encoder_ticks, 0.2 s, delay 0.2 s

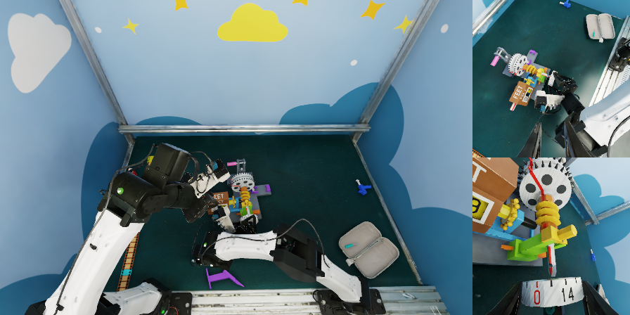R joints 79 137 103 -86 66 68, 246 21 96, 83 -44 -36, -1 -64 77, 64. L joints -30 69 96 -79 18 25, 195 127 352, 33 -56 -76, -87 -49 -1, 24. Camera -112 78 906, 63 -3 -78, -2 -100 2
2951,3609,3220,1073,2796,2821,64,1703,2834,3139,1148,2249,2328,24

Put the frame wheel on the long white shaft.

2950,3612,3213,1076,2797,2820,24,1703,2834,3139,1148,2249,2328,23
